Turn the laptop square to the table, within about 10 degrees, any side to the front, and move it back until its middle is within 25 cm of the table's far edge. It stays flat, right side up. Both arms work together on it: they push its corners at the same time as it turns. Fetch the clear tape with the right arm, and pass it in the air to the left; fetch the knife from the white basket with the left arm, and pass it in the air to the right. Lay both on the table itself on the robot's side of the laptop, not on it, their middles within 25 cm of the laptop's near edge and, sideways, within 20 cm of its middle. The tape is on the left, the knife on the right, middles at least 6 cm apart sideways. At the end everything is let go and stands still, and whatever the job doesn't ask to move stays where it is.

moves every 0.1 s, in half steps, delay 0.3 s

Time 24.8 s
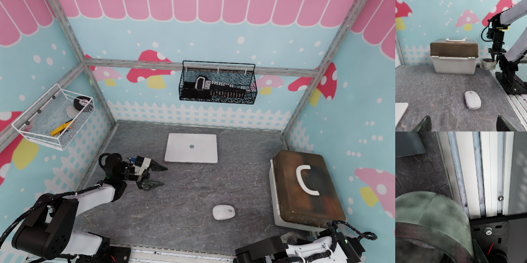C548 R593700269498600500478499402019 L470661335600500492492499400064

R498404496503450468490
R504400502503452466490
R519390512505454463490
R528382520505456461490
R537380533509456459490
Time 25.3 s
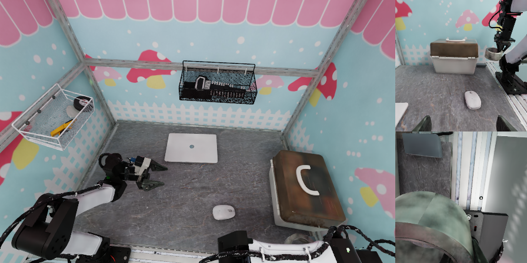C548 R592682264516599503502502400019 L470661335600500492492499400064

R540382541513458459490
R537398555519458466490
R532408566522458470490
R519424579526456474490
R508432590530454477490
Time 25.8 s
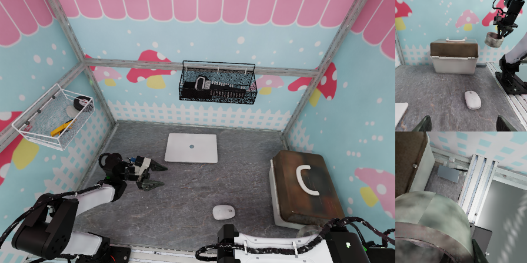C548 R598660267538592512527501404019 L470661335600500492492499400064

R496444595533454481490
R490448597533454483490
R482454598535454487490
R480454598537454487490
R476456596539456489490
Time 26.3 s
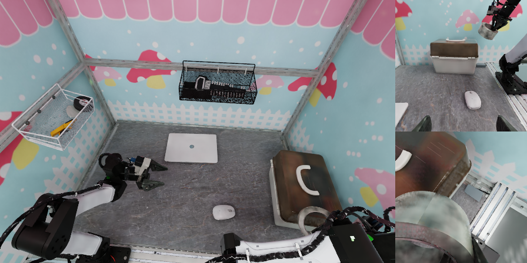C548 R599650281540585534551510415019 L470661335600500492492499400064

R472460597539456489490
R466466595539456491490
R464468593540456493490
R460464592540454493490
R458460592542454493490
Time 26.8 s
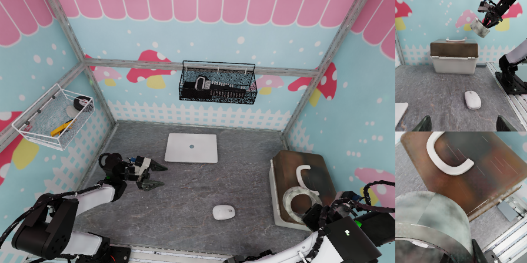C548 R593648298526578557575522437019 L470661335600500492492499400064

R456462592542454493490
R451462590542454495490
R447458589544452494490
R443456587544452494490
R461456565538466493490
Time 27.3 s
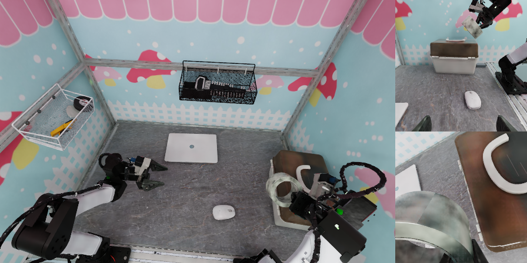C548 R584648313504568573589531466019 L470661335600500492492499400064

R457456564538466495490
R451456566538462495490
R457460556534468497490
R449460556536464499490
R443460559538462499490
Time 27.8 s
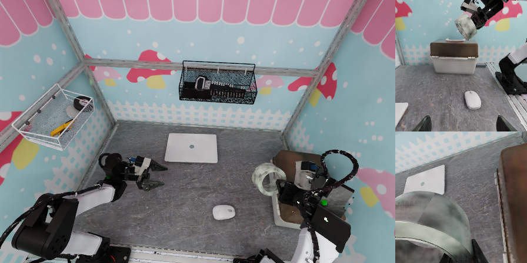C548 R574648325484557580594534494019 L470661335600500492492499400064

R450460550534466497490
R442460551536464499490
R436458554538462499490
R444462545534466501490
R438460545536464501490
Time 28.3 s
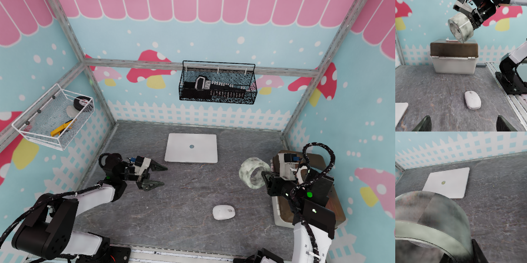C548 R563648334466548580592534519019 L470661335600500492492499400064

R434458546538462503490
R439460537536466501490
R431462536536462503490
R427460536540460503490
R434460530538464503490
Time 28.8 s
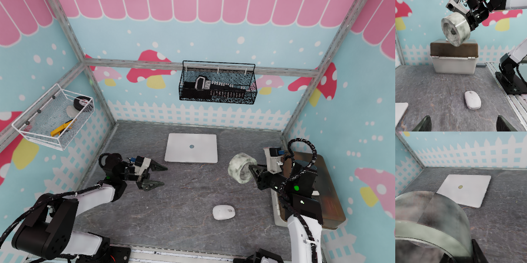C548 R551649342448539576585533541018 L470661335600500492492499400064

R432462528538462503490
R426462526543460504490
R434460522538464503490
R429466520539464505490
R425464518543462504490
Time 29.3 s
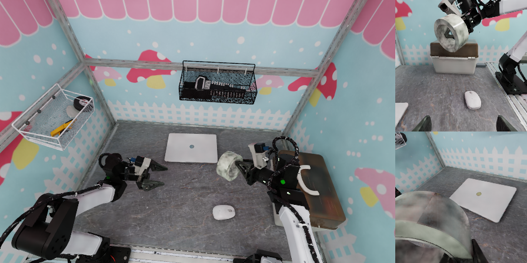C548 R538651348432530567574529561018 L470661335600500492492499400064

R435464513541466505490
R431470512541464505490
R427468512545462506490
R436466507541466507490
R434474506539466507490
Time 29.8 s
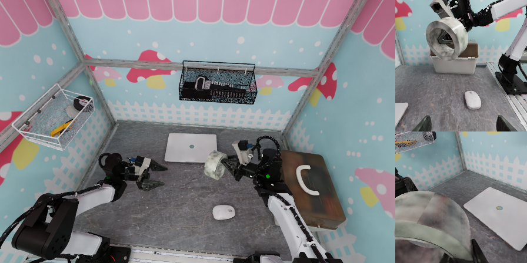C548 R525652351419521554558522579018 L470661335600500492492499400064

R430476504541464509490
R440474501537470507490
R436484501533468509490
R438480503533468509490
R442480505529472510490
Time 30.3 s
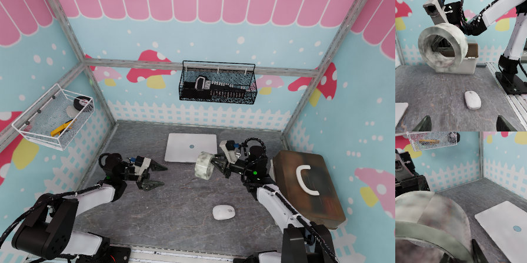C548 R511656354409513538540514591018 L470661335600500492492499400064

R444480507525474510490
R454470508525476512490
R459470509525478512490
R465472509521480510490
R470472504521484510490
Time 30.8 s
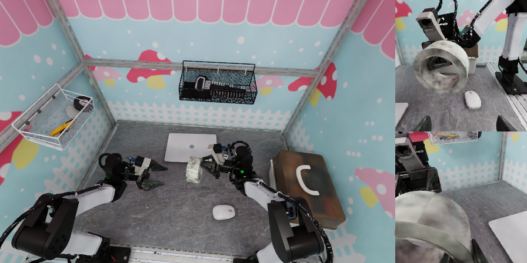C548 R500662354403509524524511596018 L470661335600500492492499400064

R478466504519488508490
R480466504519488508490
R482468505517488509490
R481474508515488509490
R481478508513488507490
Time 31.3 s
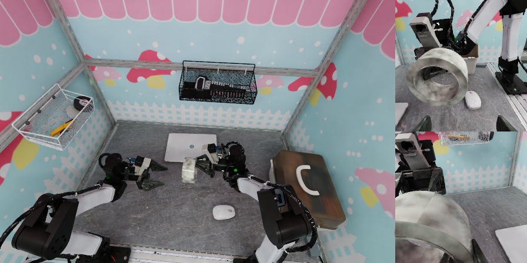C548 R494664355401505515516508598018 L470661335600500492492499400064

R480478506515488507490
R484472505515490507490
R488470505515494507490
R492470503512496505490
R494470504512496505490
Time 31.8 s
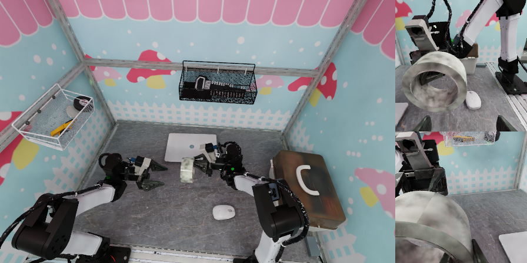C548 R491665356401503510510508599018 L470661335600500492492499400064

R494472504512496505490
R496472504512496505490
R496476504512498503490
R498486500508498503490
R498496500
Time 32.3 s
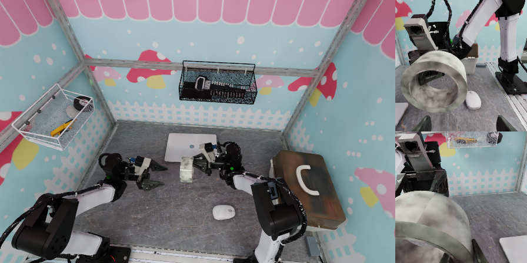C548 R491664356400502509509506599018 L470661335600500492492499400064

hold
hold
hold
hold
hold
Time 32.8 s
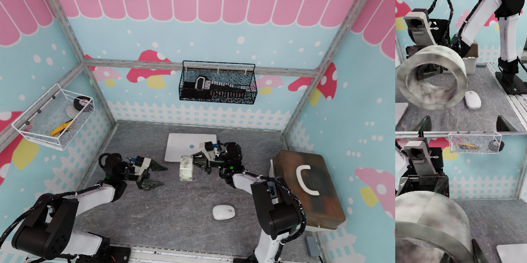C548 R490661356400499507507501600018 L470661335600500492492499400064

L517498517498490500500
L535498531498478500500
L560496523498484500500
L575490512500492500500
L561488509
L553490512504496500500
L549492512504494500500
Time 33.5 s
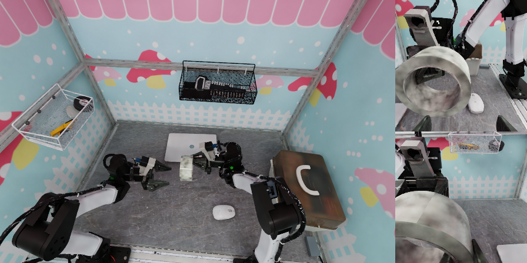C548 R490661356400499507507501600018 L476661335600501495495497400064

L551494506504500500500
L552494496504506500500
L532494501
L517494507
L507494509506496498460
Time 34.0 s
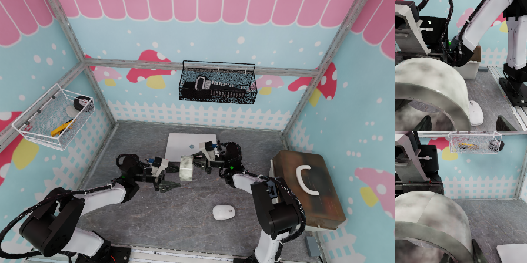C548 R490661356400499507507501600018 L487661333600501493493496400064

L507492509506498498460
L507492507506498498460
L506492505506498498475
R502500504 L504492502506500498482
R502500504 L504492502506500498483
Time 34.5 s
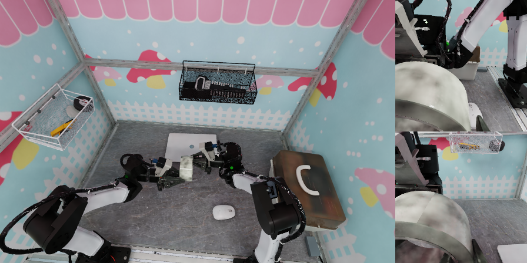C548 R490661356400499506506501600018 L489661333600501493493496400022

R502500504 L504492502506500498483
R502500504500502498540 L504492502
R500500502498502498540 L502492502
R500500502498502500532 L502492500
L498492502
R500496498 L496492504
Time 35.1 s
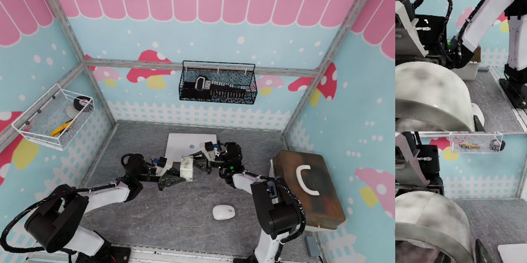C548 R490661356400500507507502600041 L490661333600501492492496400018

R500496498 L496494502
R500496496 L496494502
R500496496 L498496500
R516496481502490500500 L486496495502504500490
R533496465500480500500 L471496488502510500490
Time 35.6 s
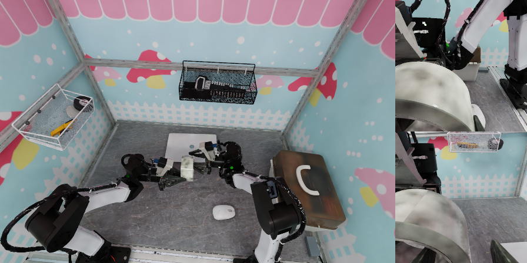C548 R490662357400500508508503600059 L490661333600501492492498400018

R554476469498488504526 L457522496497504506490
R571456480495500508526 L452546498489500513490
R575438488495510510513 L450572498480496522490
R555442487497508510500 L461572493478500520490
R533466481483506511500 L469558489478496528490
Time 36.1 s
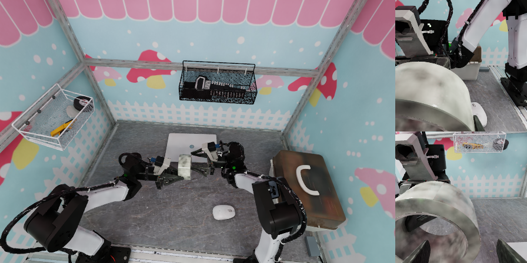C548 R494661355400499504504504600078 L487661335600501493493500400018

R518492478465504515500 L472542482481494534490
R514508479451506518500 L475532488483492540490
R515508487448508520500 L478528500486488543490
R513508493446510521500 L478548502482484546490
R512512499444512523500 L478564498476484550490
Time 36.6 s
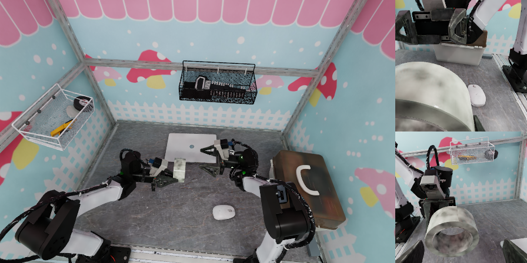C548 R503654353401492509508514599084 L481668336599514498499493400018

R510514499442512523500 L479566494474484550490
R510514499440512523500 L481558494476486550490
R508512499440514523500 L483558493476486548490
R506508496440512525500 L481564492474486548490
R503502490444512525500 L481568492472484551490
